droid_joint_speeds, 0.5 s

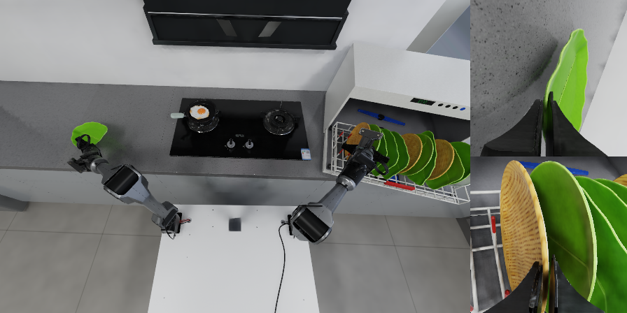R joints -45 61 -59 3 36 -18, 240 -519 196, 60 -58 -55, -55 -80 24, 5. L joints 58 97 -64 -63 14 -22, 286 677 79, 59 59 -55, 40 38 83, 4. Camera -177 6 865, 48 0 -88, 1 -100 1

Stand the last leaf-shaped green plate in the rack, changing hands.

[0.00, 0.00, 0.00, 0.00, 0.00, 0.00, 1.00, 0.01, -0.10, 0.09, -0.38, -0.02, 0.37, 1.00]
